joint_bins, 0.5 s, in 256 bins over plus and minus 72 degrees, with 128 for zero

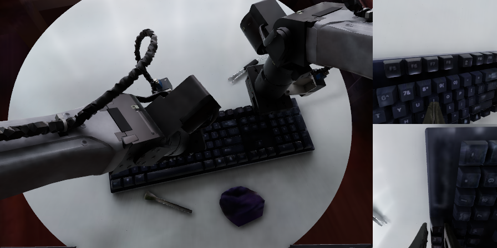R joints 25 110 75 -52 1 104, 325 -163 37, 5 1 -100, -98 -18 -5, 23. L joints -55 103 62 -26 -4 -66, 240 -7 43, 28 -27 -92, 17 -93 33, 2. Camera 65 -1 555, 38 -1 -92, -1 -100 1

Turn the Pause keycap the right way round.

128 128 128 128 128 128 44 128 129 127 128 128 128 3
